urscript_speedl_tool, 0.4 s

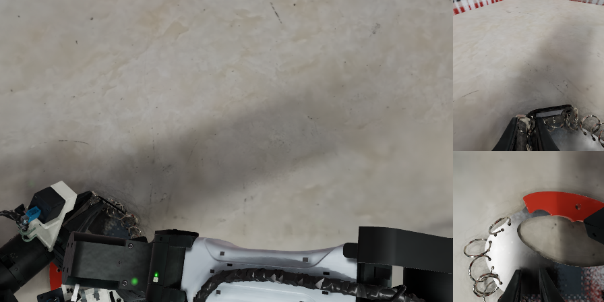R -163 753 -10, -45 88 -14, -30 -1 95, 20. L -203 740 108, 61 41 68, 75 -3 -66, 20. Camera 773, -1 97 24, 100 1 0

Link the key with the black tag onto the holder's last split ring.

speedl(in_tool([-0.001, 0.000, 0.001, 0.00, 0.00, 0.00]), a=5) # right
rq_move(198) # right
speedl(in_tool([0.000, 0.002, 0.000, 0.00, 0.00, 0.00]), a=5) # left
rq_move(255) # left
